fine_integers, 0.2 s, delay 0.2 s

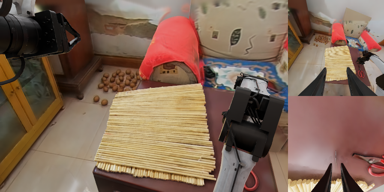R 444 -325 28, -2 0 -100, -95 -33 1, 23. L 258 142 462, 89 -14 -44, -2 -96 26, 50. Camera -97 -87 631, 76 14 -63, 18 -98 0
44390,-32532,2779,25520,-18213,-255,2258,25796,14170,46214,24720,1705,15115,4966

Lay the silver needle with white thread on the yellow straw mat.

44422,-32529,1028,25596,-18117,-219,2195,25812,14165,46238,24724,1693,15105,4974
